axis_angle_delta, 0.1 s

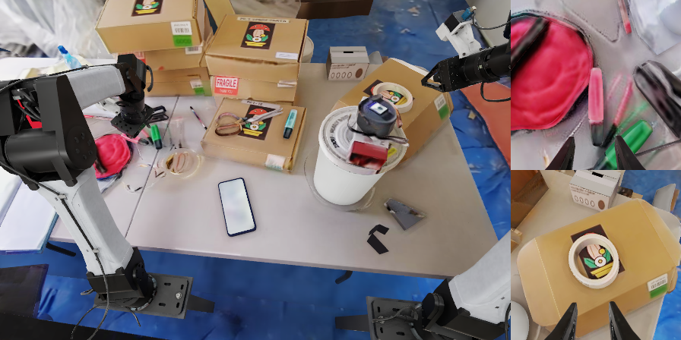R 506 -338 207, 58 28 -76, 42 -91 -1, 32. L 420 452 64, 13 45 -89, 95 -30 -2, 40. Camera -26 11 621, 51 10 -85, 10 -99 -5

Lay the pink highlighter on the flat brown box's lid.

right position: 0.0 0.0 0.0; rotation: -0.17 0.03 0.98 0.1; gripper: 3.3
left position: 0.5 1.0 -3.0; rotation: 0.04 -0.34 0.94 1.0; gripper: 4.0
